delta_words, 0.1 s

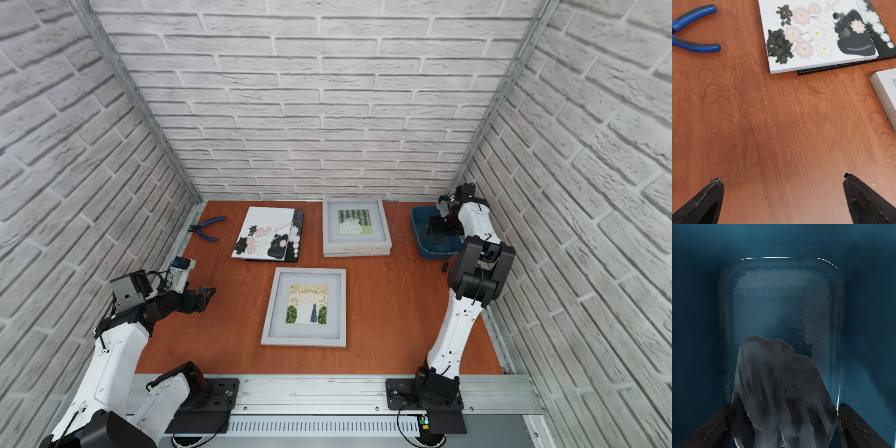R 405 722 552, 1 94 34, 100 -1 -1, 74. L -409 679 300, 15 71 69, 98 0 -21, 83. Camera 802, 1 78 63, 100 -1 0

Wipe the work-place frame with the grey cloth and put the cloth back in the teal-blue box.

R left 1 down 21 away 8 tipaway 2 ccw 1 close 6 L right 0 close 1
